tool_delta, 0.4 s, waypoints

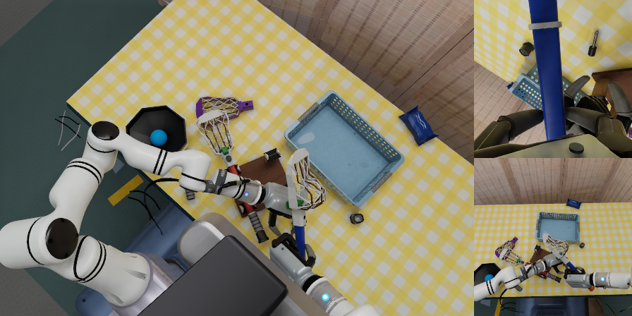R 155 919 1, 50 71 49, -86 43 26, 21, tips -10 78 127, -9 124 134, -15 89 80, -33 88 75, -52 93 72. L 130 996 35, 3 61 -79, 98 13 14, 28, tips -7 75 129, -5 127 136, 5 90 80, 22 91 75, 41 97 72. Camera 1110, 0 97 23, 100 0 0

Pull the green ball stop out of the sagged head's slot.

R500500500500500500479t500500500i500500500r500500500 L484484455489462468506t500501500i500499500
